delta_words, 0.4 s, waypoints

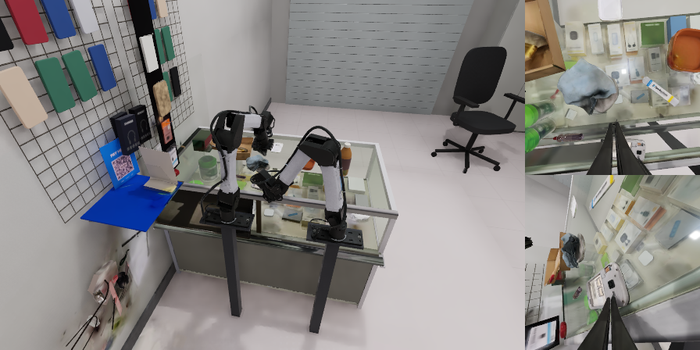R 29 823 1037, -6 58 81, 41 76 -51, 0. L 11 724 1207, 14 92 37, 95 -2 -31, 2. Camera 845, 0 58 81, 100 0 0

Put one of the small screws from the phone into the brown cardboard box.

R right 2 down 5 near 3 tipnear 1 tipright 1 L left 32 down 7 away 71 tipaway 6 ccw 5 close 2
